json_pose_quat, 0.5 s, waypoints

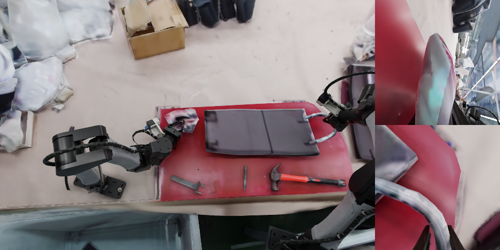R 504 -424 59, 30 16 -94, 84 -52 18, 23. L 304 138 72, 93 -24 -29, 28 -9 96, 30. Camera 1 5 884, 35 13 -93, 29 -96 -2
{"right": {"position": [0.504, -0.424, 0.059], "rotation": [0.004, 0.854, 0.491, 0.174], "gripper": 0.023}, "left": {"position": [0.304, 0.138, 0.072], "rotation": [0.467, 0.641, 0.486, 0.369], "gripper": 0.030}}

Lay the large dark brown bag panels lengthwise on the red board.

{"right": {"position": [0.514, -0.407, 0.042], "rotation": [-0.029, 0.841, 0.502, 0.200], "gripper": 0.000}, "left": {"position": [0.298, 0.159, 0.056], "rotation": [0.435, 0.632, 0.500, 0.402], "gripper": 0.014}}
